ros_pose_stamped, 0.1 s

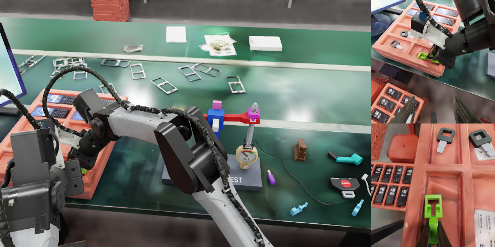R 292 321 90, -8 67 -73, 100 6 -5, 10. L 156 257 218, 74 27 -61, 35 -94 0, 50. Camera -262 -45 730, 76 8 -64, 10 -99 0
right_pose: {position: {x: 0.2923, y: 0.3206, z: 0.0899}, orientation: {x: -0.644, y: -0.673, z: -0.233, w: 0.280}}
right_gripper: {position: 0.0097}
left_pose: {position: {x: 0.1564, y: 0.2573, z: 0.2184}, orientation: {x: -0.884, y: -0.157, z: -0.433, w: 0.078}}
left_gripper: {position: 0.0502}

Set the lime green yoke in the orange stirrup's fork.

right_pose: {position: {x: 0.3225, y: 0.3112, z: 0.1509}, orientation: {x: -0.610, y: -0.656, z: -0.337, w: 0.290}}
right_gripper: {position: 0.0000}
left_pose: {position: {x: 0.1564, y: 0.2570, z: 0.2182}, orientation: {x: -0.884, y: -0.157, z: -0.432, w: 0.078}}
